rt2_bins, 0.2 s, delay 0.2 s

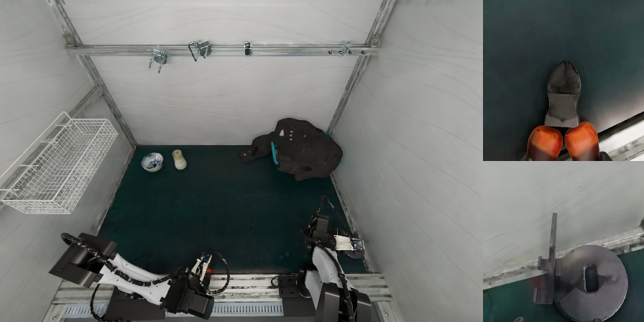R 146 -476 70, 16 -87 -46, -91 5 -42, 41. L 41 86 15, 52 -24 -82, -43 -90 -1, 45. Camera -129 -54 883, 65 -1 -76, -1 -100 0

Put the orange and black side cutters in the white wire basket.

0 128 128 128 128 128 128 142 128 128 137 128 128 128 255
